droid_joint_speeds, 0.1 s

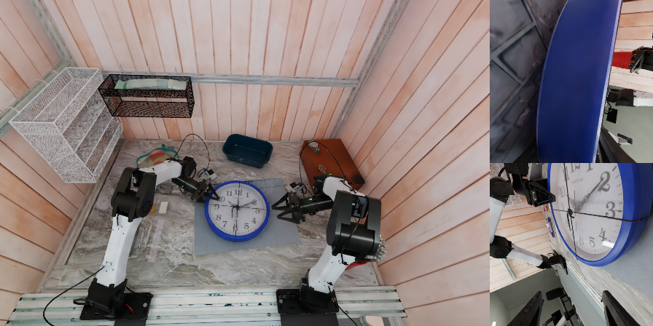R joints -14 102 63 -75 -60 -19, 267 -223 129, 1 89 -46, -17 -45 -88, 60. L joints -18 143 105 -58 63 6, 376 22 32, -32 -83 -45, -15 -42 89, 47. Camera -105 -59 853, 64 -5 -77, -3 -100 4

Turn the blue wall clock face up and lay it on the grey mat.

[0.00, 0.00, 0.00, 0.00, 0.00, 0.00, 0.34, 0.00, 0.00, 0.00, 0.00, 0.00, 0.00, 0.52]
